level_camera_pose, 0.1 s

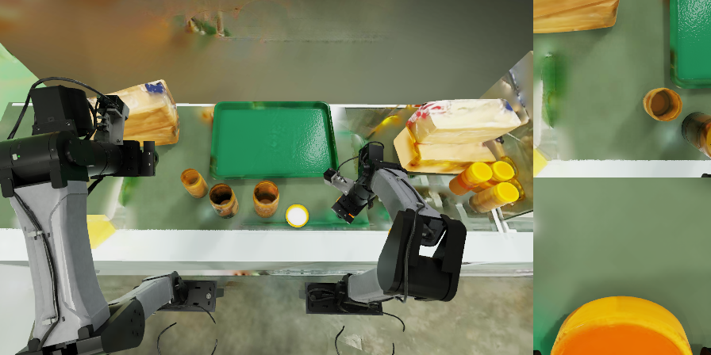R 268 797 241, 0 100 -1, 71 1 71, 92. L -278 517 259, 0 89 46, 100 0 1, 92. Camera 813, 2 92 39, 100 -2 0
R567699310500600499571501571092 L431629315500589546600500501092

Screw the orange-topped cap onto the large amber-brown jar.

R567699310500600499571501571088
